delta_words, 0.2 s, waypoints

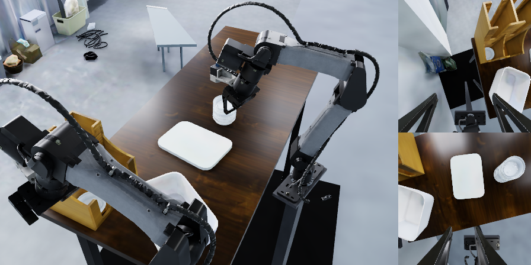R 96 686 910, -30 93 21, 66 4 75, 40. L -309 611 498, -38 87 32, 63 -1 78, 93. Camera 939, 0 65 76, 100 0 0

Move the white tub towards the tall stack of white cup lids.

R left 12 down 20 near 28 cw 5 close 1
